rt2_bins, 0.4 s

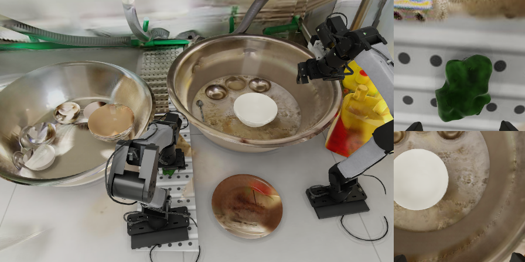R 280 -252 315, 48 0 -87, 0 -100 -1, 92. L 173 259 47, 10 2 -99, -2 -100 -2, 70. Camera -436 254 944, 65 -11 -75, -16 -99 0

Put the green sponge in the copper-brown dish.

0 128 128 128 128 128 128 0 133 128 118 129 128 128 61
